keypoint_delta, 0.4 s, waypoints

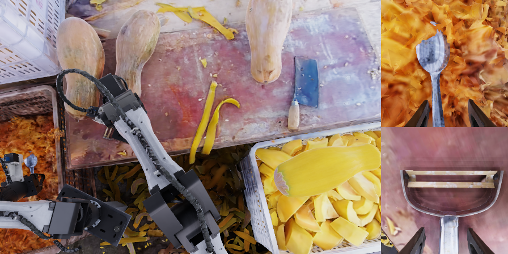R -173 744 190, -19 98 4, 29 2 96, 53. L -532 910 61, -2 91 42, 97 -7 21, 50. Camera 1078, 1 96 26, 100 -1 0

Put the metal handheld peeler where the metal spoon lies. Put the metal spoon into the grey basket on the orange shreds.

R500503501502501497505499506 L489499499526507503443498483
